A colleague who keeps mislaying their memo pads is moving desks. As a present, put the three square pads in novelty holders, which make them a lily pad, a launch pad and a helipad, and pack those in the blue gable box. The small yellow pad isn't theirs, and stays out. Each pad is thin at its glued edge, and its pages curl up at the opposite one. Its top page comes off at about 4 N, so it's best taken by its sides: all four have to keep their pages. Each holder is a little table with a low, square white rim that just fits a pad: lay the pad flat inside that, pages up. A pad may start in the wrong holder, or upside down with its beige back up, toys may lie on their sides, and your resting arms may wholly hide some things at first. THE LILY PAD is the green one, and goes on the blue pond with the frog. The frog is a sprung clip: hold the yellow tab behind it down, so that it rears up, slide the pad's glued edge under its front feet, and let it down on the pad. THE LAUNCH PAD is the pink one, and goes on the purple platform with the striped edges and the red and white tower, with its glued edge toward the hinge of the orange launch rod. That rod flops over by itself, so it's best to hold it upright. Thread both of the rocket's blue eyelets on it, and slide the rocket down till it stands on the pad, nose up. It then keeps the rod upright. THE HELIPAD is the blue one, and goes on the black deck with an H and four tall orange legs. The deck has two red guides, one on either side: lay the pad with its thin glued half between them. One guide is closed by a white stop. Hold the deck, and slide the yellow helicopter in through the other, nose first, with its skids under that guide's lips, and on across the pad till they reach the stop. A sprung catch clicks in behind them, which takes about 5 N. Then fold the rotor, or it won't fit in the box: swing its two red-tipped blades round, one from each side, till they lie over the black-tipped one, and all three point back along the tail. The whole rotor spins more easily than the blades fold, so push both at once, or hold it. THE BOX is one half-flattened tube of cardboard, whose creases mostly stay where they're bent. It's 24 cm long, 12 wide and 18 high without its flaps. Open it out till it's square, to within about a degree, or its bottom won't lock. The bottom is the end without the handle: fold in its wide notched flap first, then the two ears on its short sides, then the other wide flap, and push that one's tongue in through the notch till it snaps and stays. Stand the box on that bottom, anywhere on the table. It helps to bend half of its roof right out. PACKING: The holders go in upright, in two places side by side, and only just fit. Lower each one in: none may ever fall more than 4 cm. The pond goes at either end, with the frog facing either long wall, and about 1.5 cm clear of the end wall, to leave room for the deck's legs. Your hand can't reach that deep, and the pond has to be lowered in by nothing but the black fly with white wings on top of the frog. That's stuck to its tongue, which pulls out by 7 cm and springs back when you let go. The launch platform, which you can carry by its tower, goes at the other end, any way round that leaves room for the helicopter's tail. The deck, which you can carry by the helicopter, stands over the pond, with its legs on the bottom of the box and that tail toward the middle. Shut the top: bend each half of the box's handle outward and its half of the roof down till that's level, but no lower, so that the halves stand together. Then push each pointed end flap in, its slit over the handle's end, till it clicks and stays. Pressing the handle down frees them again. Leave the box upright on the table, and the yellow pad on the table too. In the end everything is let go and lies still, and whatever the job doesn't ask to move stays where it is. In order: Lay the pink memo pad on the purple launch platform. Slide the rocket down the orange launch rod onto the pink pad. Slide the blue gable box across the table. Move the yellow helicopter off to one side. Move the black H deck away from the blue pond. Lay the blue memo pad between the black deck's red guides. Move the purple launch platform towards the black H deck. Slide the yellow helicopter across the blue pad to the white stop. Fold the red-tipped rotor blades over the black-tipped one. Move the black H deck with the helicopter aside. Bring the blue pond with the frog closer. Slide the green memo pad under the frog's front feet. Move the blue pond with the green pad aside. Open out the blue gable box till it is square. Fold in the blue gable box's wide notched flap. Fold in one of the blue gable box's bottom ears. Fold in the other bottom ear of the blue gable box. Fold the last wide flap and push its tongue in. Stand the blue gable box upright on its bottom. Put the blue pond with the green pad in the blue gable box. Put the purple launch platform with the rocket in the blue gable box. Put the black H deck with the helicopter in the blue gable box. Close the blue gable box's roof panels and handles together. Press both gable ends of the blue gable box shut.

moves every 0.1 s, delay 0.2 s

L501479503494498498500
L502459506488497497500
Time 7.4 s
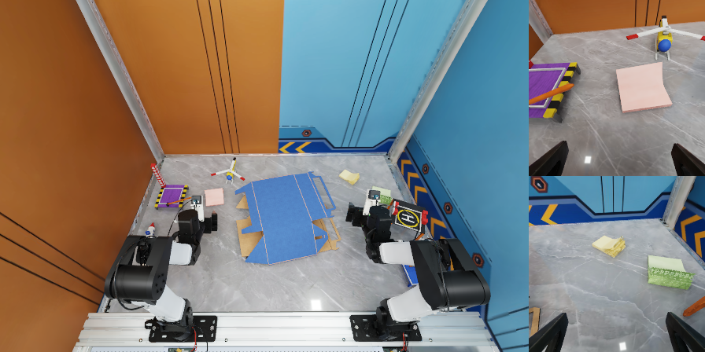C549 R591697384515538591599498484094 L436705382495546589599511500094

L505441519484495495500
L508442525481494495500
L510480523473494495500
L510512519468494496500
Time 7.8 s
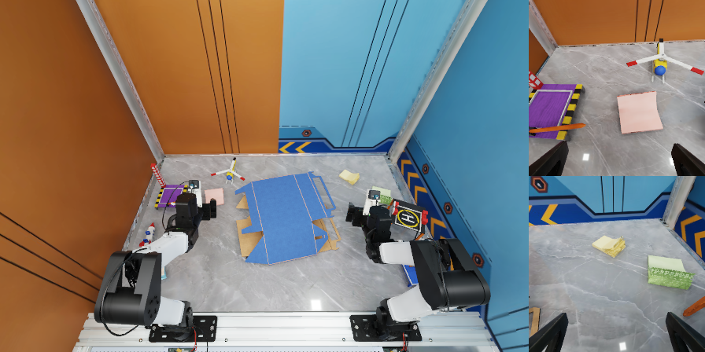C549 R591697384515538591599498484094 L437686389495548587600508502094

L509528515469494497500
L508534515472494497500
L507530515478494497500
L506528516482495497500
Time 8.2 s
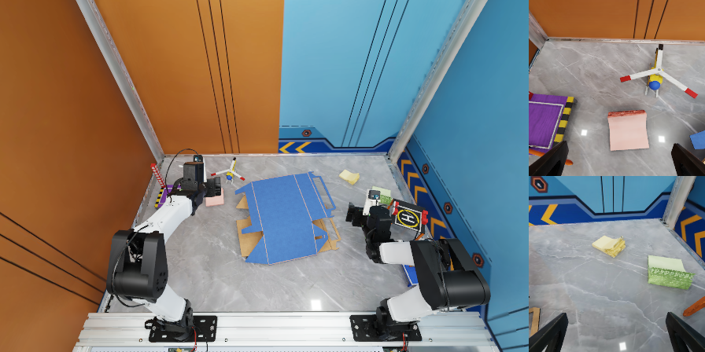C549 R591697384515538591599498484094 L441683401494567574600504505094

L504521509487496498500
L503519503489496498500
L503515501491497498500
L504515503492497498500
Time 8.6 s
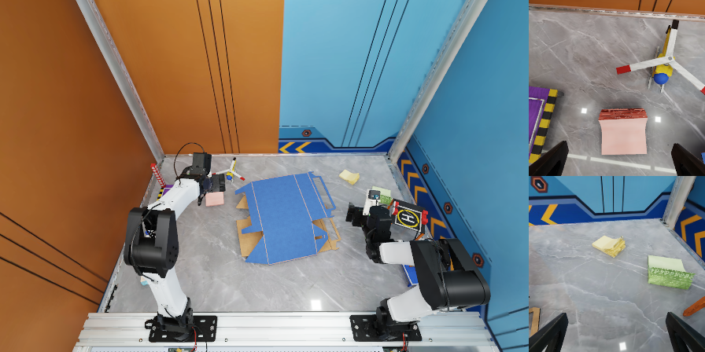C549 R591697384515538591599498484094 L442691406493579561600502509094

L504515503493498498500
L504513502494498498500
L504509502495499498500
L504507503496499498500
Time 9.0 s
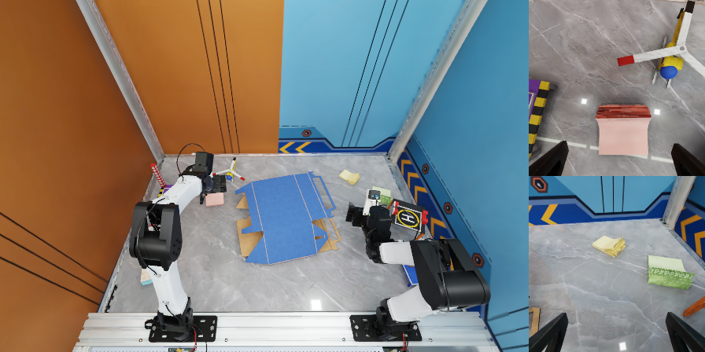C549 R591697384515538591599498484094 L442696406492583555599502511094

L504507503496499498500
L504508503496499498500
L503508503496499499500
L503505502497499499500
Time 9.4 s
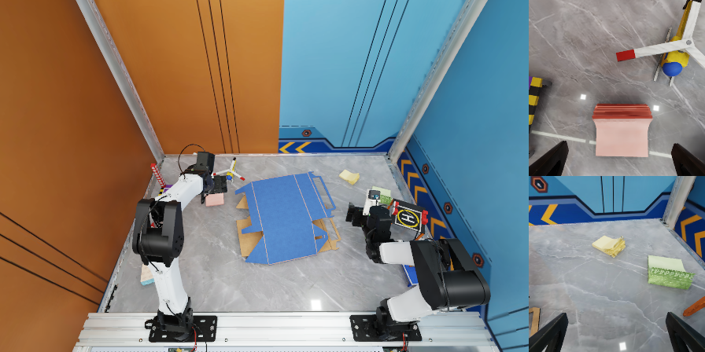C549 R591697384515538591599498484094 L443699407493585552599501512094

L502502501
L502500501
L502500502
L502500502
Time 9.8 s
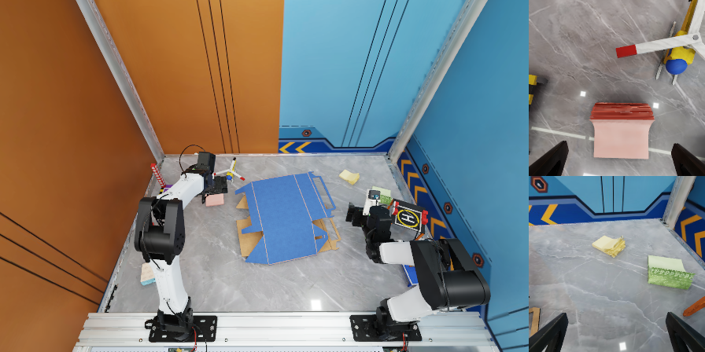C549 R591697384515538591599498484094 L443701407493587550599501513094

L502499502
L503500502
L502500502
L502500502
L503500502
L502500502
L502499502
L502500502
L502510504
L502519506
L502520506
L502523506
L501522505
L501519505
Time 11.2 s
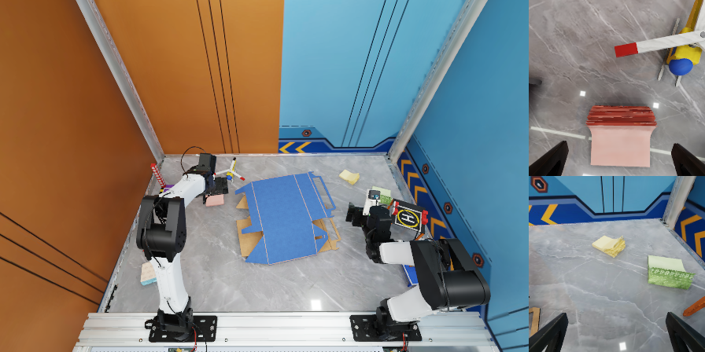C549 R591697384515538591599498484094 L443704408493587549599501513094

L501519504
L501517503
L500516503
L500516502
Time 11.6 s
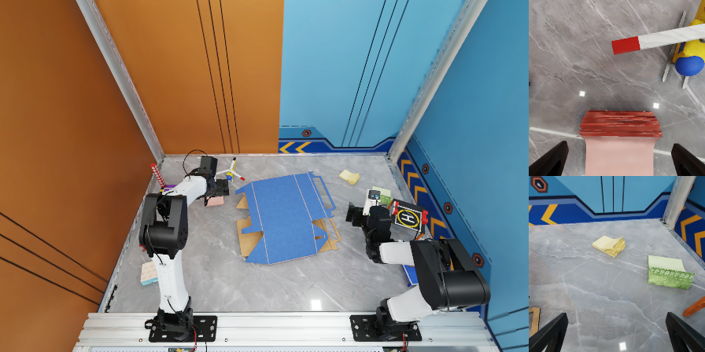C549 R591697384515538591599498484094 L443708409493587549599500513094

L500516502
L500517502
L500515501
L500512500
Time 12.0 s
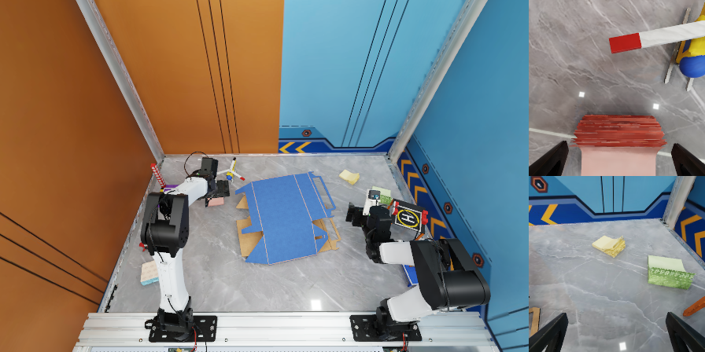C549 R591697384515538591599498484094 L443711410493586550599500513094

L501510500
L501508500
L500508499
L500508499
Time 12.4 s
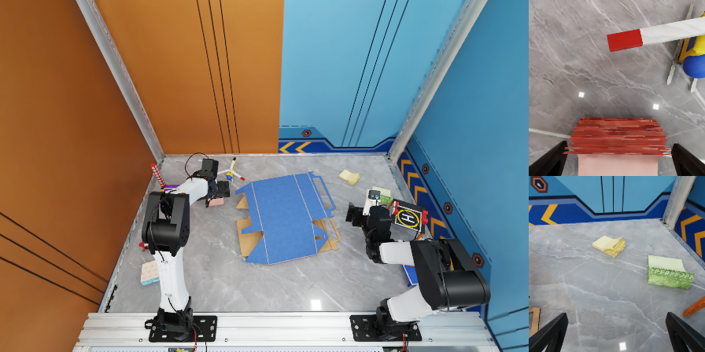C549 R591697384515538591599498484094 L443712410493586550599500513094

L500508499
L500508499
L500508499
L501508499
L501507499
L500505499
L500503499
L500502499
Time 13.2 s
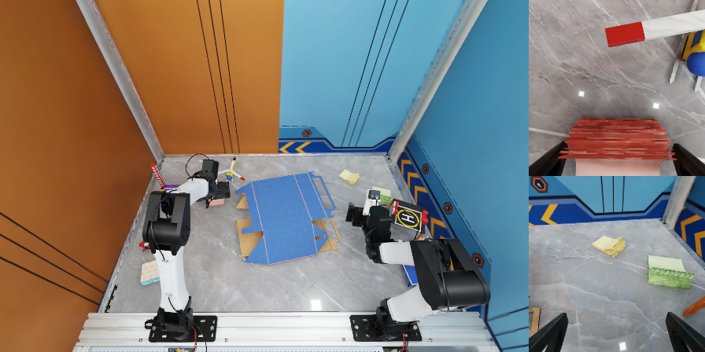C549 R591697384515538591599498484094 L443714410493587549599500513094

L500502499
L500502499
L500502499
L500502499
L500502499
L500502499
L500502499
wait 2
L500501500500500500495
L500501500500500500495
L500501500500500500495
L500500500500500500495
L500500500500500500495
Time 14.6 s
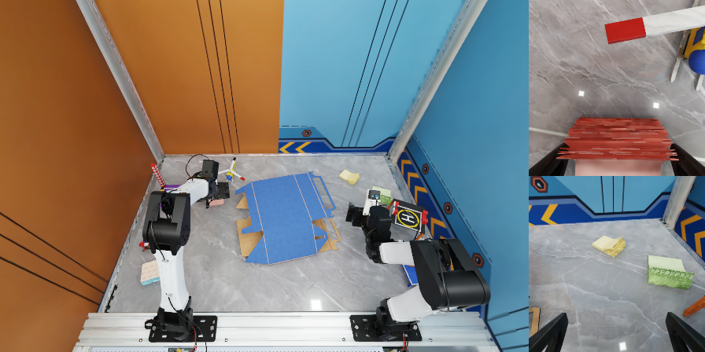C549 R591697384515538591599498484094 L443714410493587549599500513089

L500500500500500500495
L500500500500500500495
L500500500500500500495
L500500500500500500495
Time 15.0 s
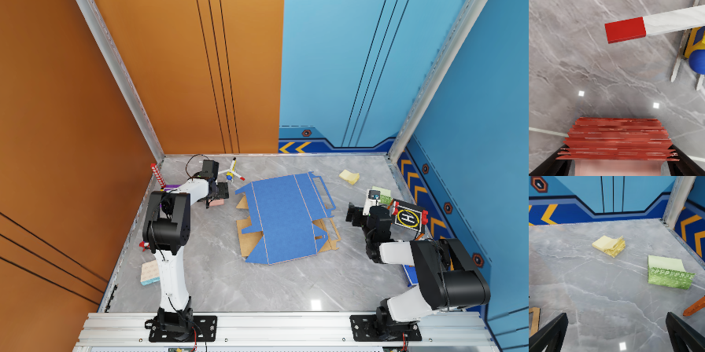C549 R591697384515538591599498484094 L443714410493587549599500513082

L500500500500500500495
L500500500500500500495
L500500500500500500495
L500500500500500500495
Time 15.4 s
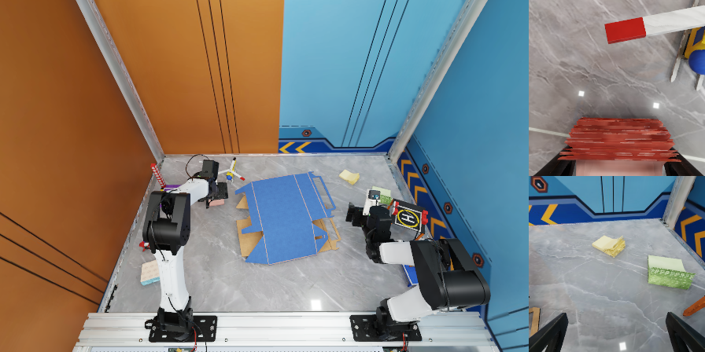C549 R591697384515538591599498484094 L443714410493587549599500513076

L500500500500500500495
L500500500500500500495
L500500500500500500495
L500500500500500500495
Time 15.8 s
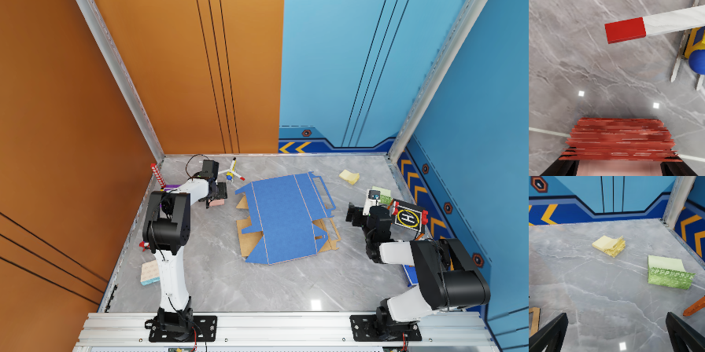C549 R591697384515538591599498484094 L443714410493587549599500513070

L500500500500500500495
L500500500500500500508
hold
hold
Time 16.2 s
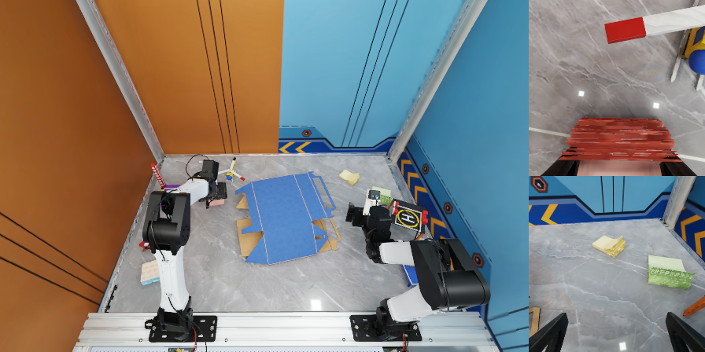C549 R591697384515538591599498484094 L443714410493587549599500513069

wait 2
L500486500
L500472500
L495450500500502500500
L491429500501503500500
L479417501503505500500
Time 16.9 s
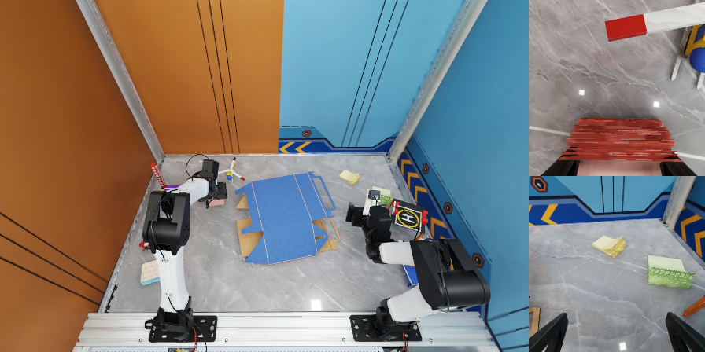C549 R591697384515538591599498484094 L443714409493588547599501513069

L479430499504504500500
L470435495503505501500
L467453492500506501500
L463459493500507501500
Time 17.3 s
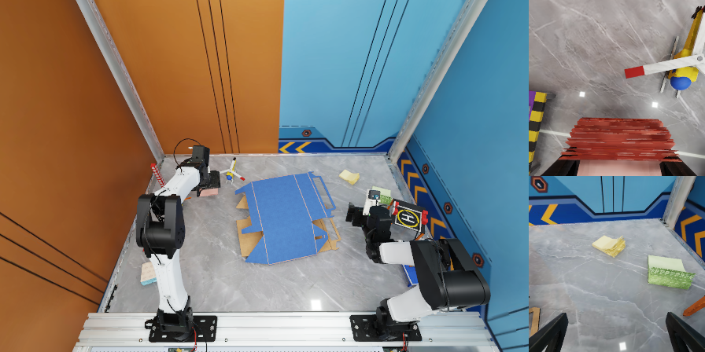C549 R591697384515538591599498484094 L438697412495587549599500512069

L459461494501506501500
L473466495502506501500
L475471496503507501500
L471477497503507501500
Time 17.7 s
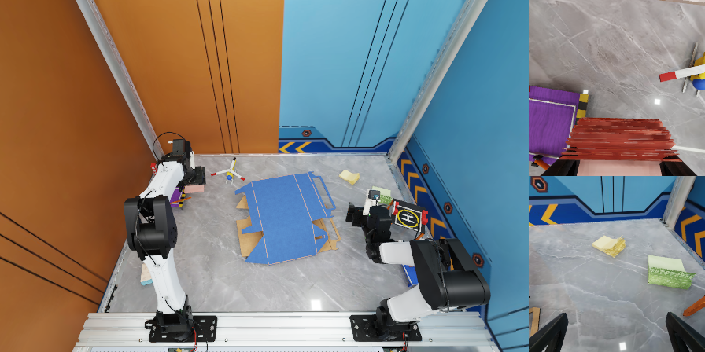C549 R591697384515538591599498484094 L425691410495588547599500510069

L464479498503508501500
L471478500504506501500
L471488501504506501500
L474500501502507501500
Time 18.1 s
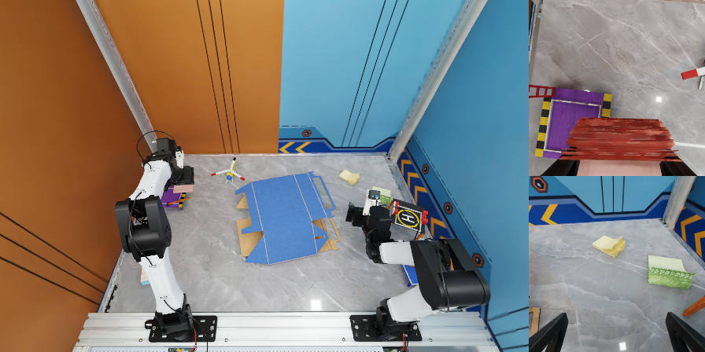C549 R591697384515538591599498484094 L414688409497588547600500507069

L472507502502508501500
L477506504502507501500
L482508504503506501500
L491508505504506501500
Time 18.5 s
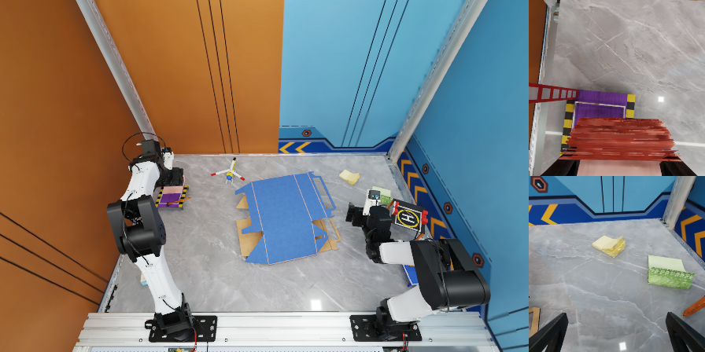C549 R591697384515538591599498484094 L405690408499588547600500504069

L495509506504506501500
L497511505503506500500
L497508506503505500500
L496505504503504500500
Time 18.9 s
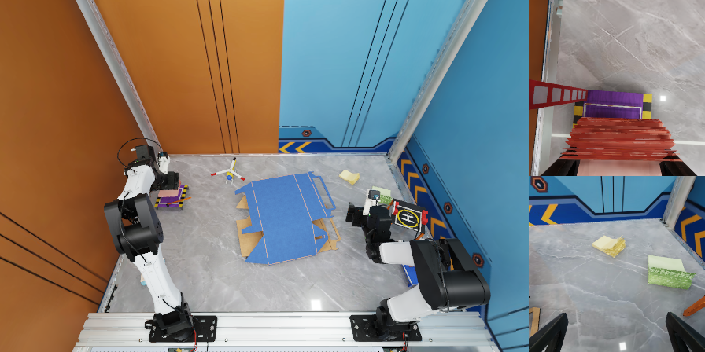C549 R591697384515538591599498484094 L401695408500588547600500501069

L496503504503503500500
L496503504503503501500
L496504504502503501500
L496505503502503500500
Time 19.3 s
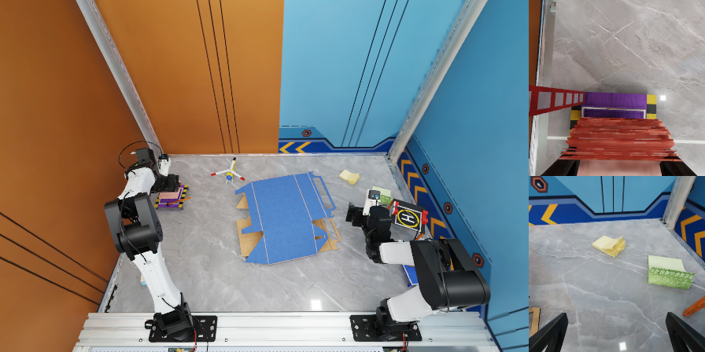C549 R591697384515538591599498484094 L400698408501588548600500499069

L497503502502503500500
L498500502502502500500
L499497502502502500500
L499496503502502500500
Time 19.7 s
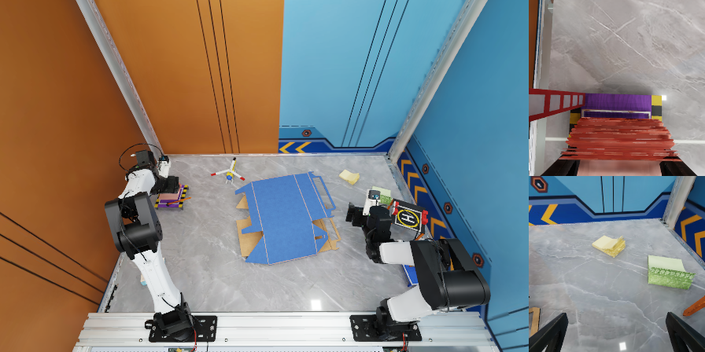C549 R591697384515538591599498484094 L399701408501588548600500498069

L499496502
L499496502
L499496502
L499496502
L499496502
L499496502
L499496502
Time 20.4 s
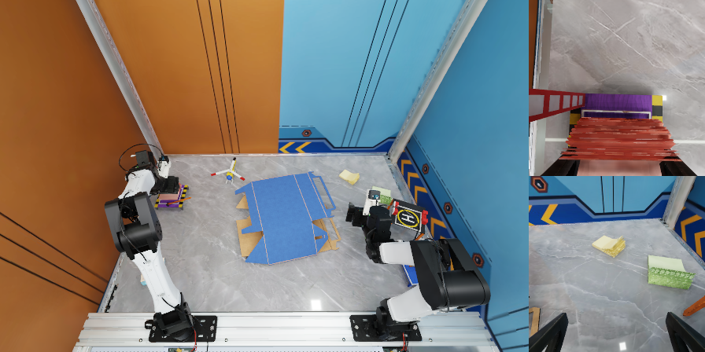C549 R591697384515538591599498484094 L399701409502588548600500497069

L500496502
L500497502
L500497502
L498501501
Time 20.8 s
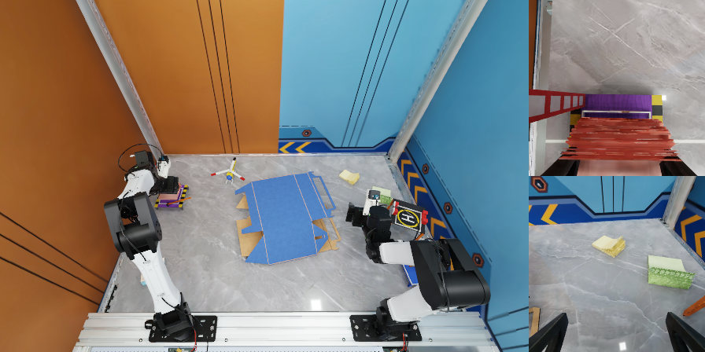C549 R591697384515538591599498484094 L399701409502587549600500496069

L497506500
L497510499501499500500
L498513498
L499511499
L499508501
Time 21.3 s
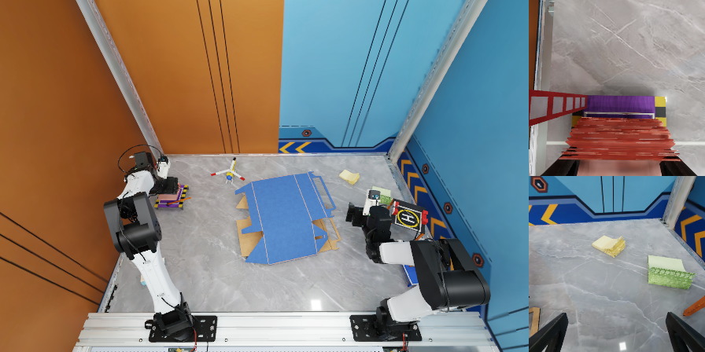C549 R591697384515538591599498484094 L398702409502587549600500496069

L499508501
L500509500
L500510499
L500511499
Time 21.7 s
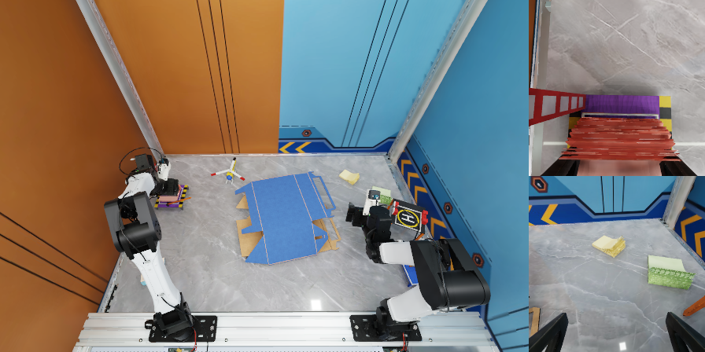C549 R591697384515538591599498484094 L398704409502587550600500496069

L500508499
L500505499
L500503499
L500502499
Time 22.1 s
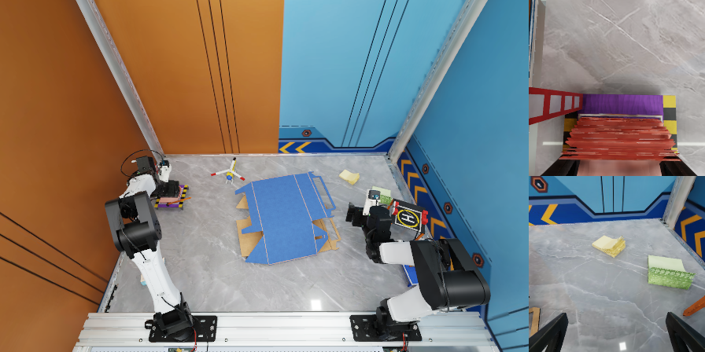C549 R591697384515538591599498484094 L398707409502587550600500496069

L500502499
L501503499
L501503499
L501503499
L501502499
L501502498
L501502498
L500502498
L500501499
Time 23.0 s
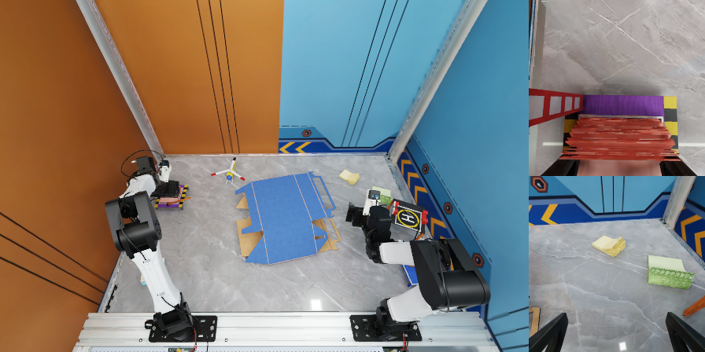C549 R591697384515538591599498484094 L398707409502587550600500497069

hold
L500501499499499500518
L500501499499499500518
L501501499499499500511
hold
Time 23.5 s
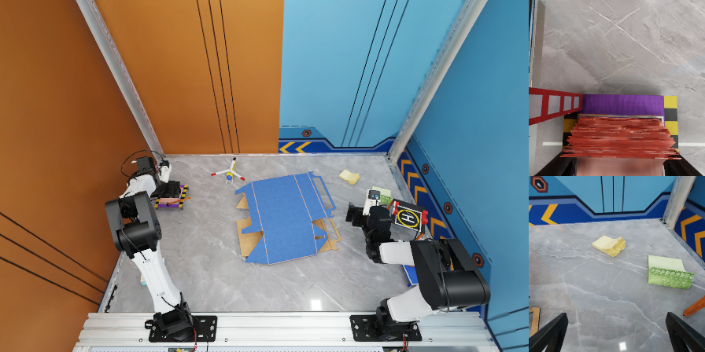C549 R591697384515538591599498484094 L398707409502587550600500497081

hold
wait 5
L499501499
hold
hold
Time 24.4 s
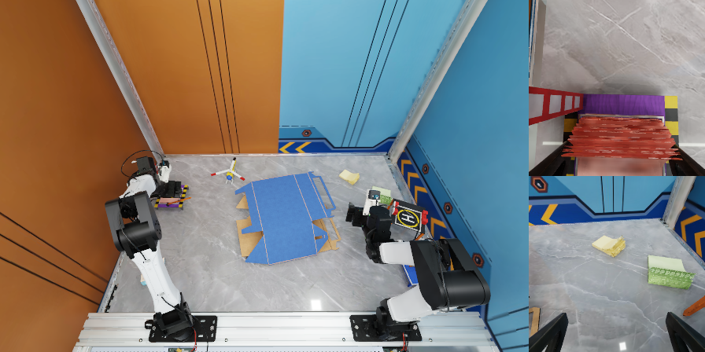C549 R591697384515538591599498484094 L398707409501587550600500497086

hold
L500486495
L500472492
L499454486495499500495
L497436484493499501495
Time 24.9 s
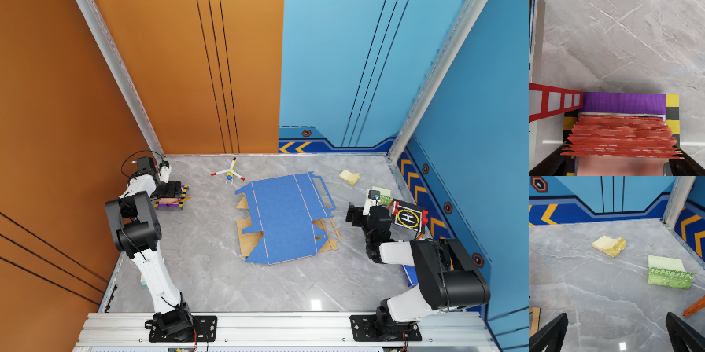C549 R591697384515538591599498484094 L398708408502588548600499497086

L492438473490498501495
L491455458486497501495
L491475445482497500495
L490487441482498500495
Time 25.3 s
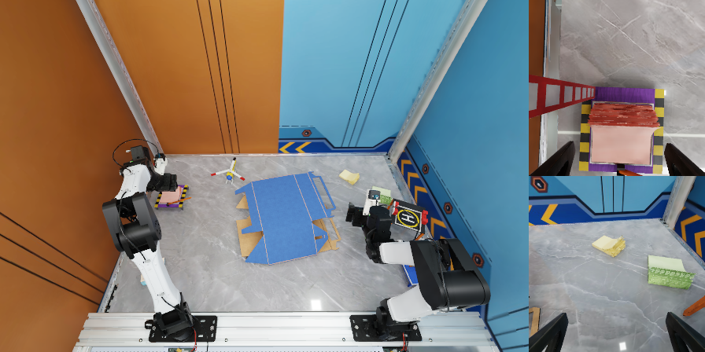C549 R591697384515538591599498484094 L397695405501591542600499499080

L490488444485499500495
L489486445487500501495
L493486457491501501495
L494491458490501501495
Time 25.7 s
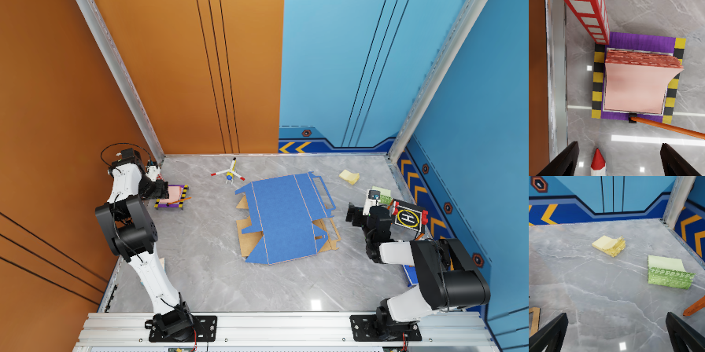C549 R591697384515538591599498484094 L393695390501597524600498504073

L495496458489501501495
L494498456489500501495
L493496459490500501495
L494496467491500501495
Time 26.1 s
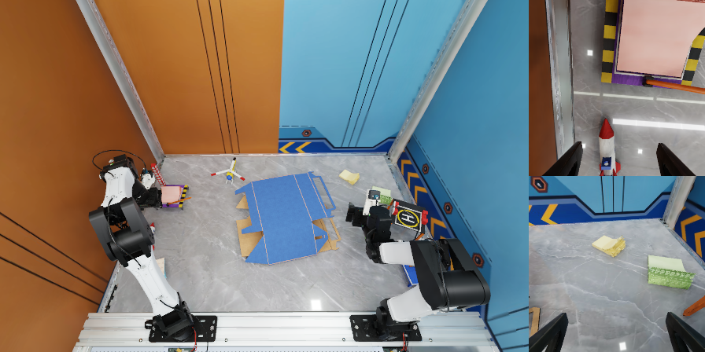C549 R591697384515538591599498484094 L390697379501599513600498506067

L497496475492501501495
L499499479493501501495
L500501481493501500495
L500502482493501500495
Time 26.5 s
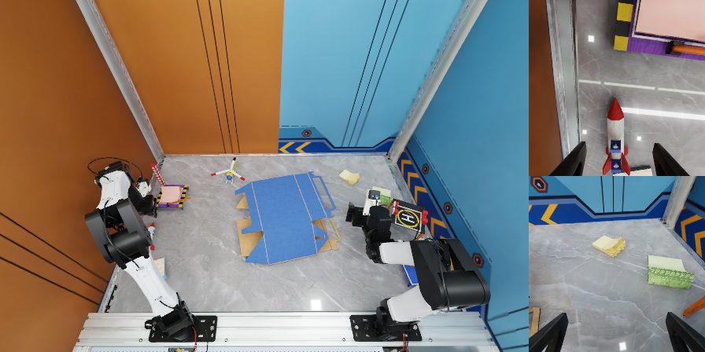C549 R591697384515538591599498484094 L387699371501600504600499508060

L500501485494501500495
L500502485494501499500
L501505485493500499500
L501507484492500498500
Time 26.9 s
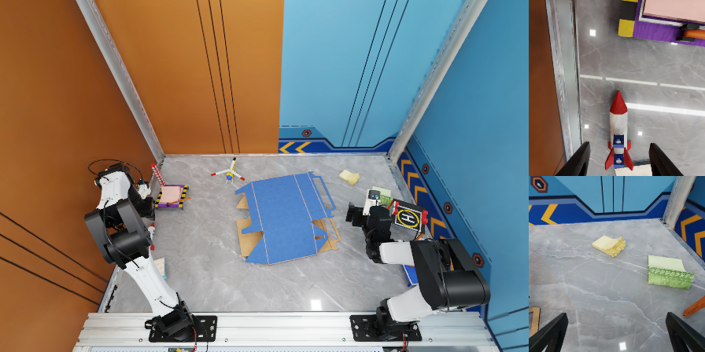C549 R591697384515538591599498484094 L387699369499600500600501508053

L501507485493500498500
L502505486494500498500
L502502488495500498500
L502501490496501498500
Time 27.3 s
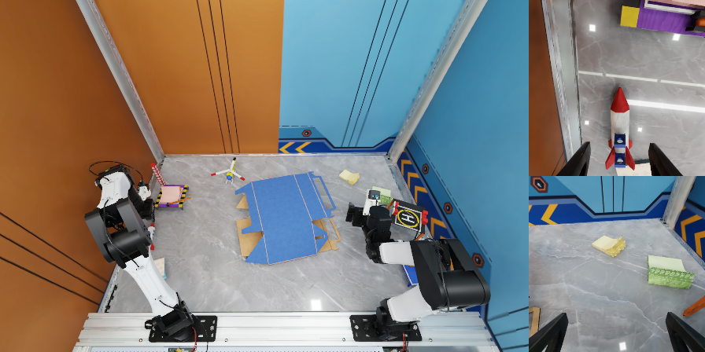C549 R591697384515538591599498484094 L386701367500600497600501508053

L502500490496501498500
L502500491496501498500
L502500491497501499500
L502500492497501499500
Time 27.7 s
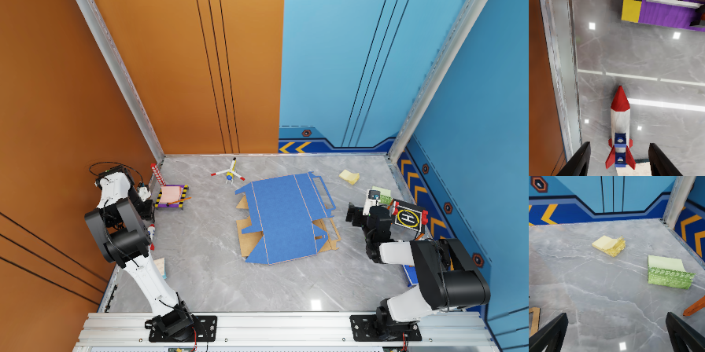C549 R591697384515538591599498484094 L386701367500600496600500509053

L502499492497501499500
L502499492497501499500
L502499492497501499500
L502499492497501498500
L503499493498501498500
L503499493498501498500
L502499493
L502499492
L502499492
L502499492497501499500
L502499492497501499500
L502499492497501499500
L502499493
L502499493
L502499493
L502499494
L502499494
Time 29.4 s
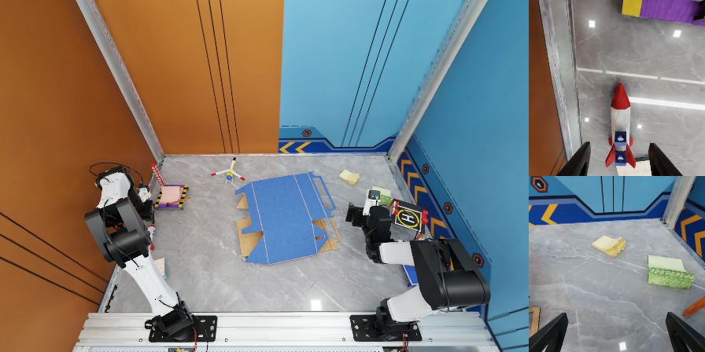C549 R591697384515538591599498484094 L386701366500600495600500509053

L502499495
L502500495
L502499495
L502499495
L502499495
L502499495
L502499495
L501499495
L501500496
L500500498
hold
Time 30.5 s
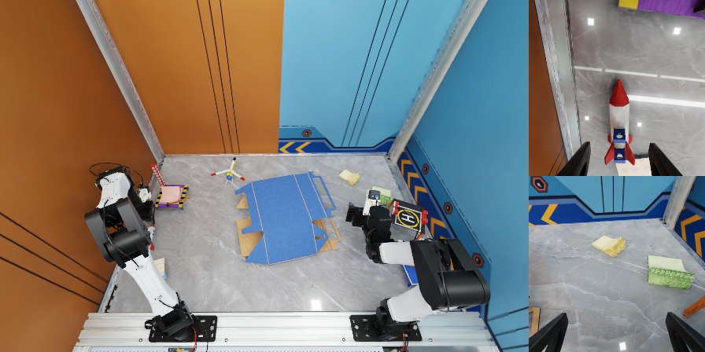C549 R591697384515538591599498484094 L387701365501600493600500508053

hold
L500510497497498499500
L500519496494497499500
L500520496494497499500
L500522497495497499500
L500519498497497500500
L499515501499497501500
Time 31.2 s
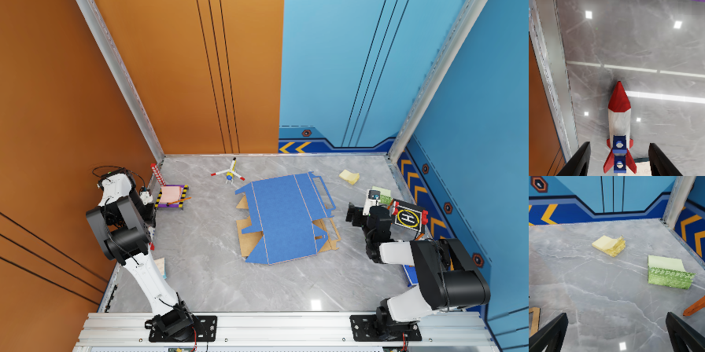C549 R591697384515538591599498484094 L387706364502599488600499508053

L499515502
L498514503
L499513502
L499513503
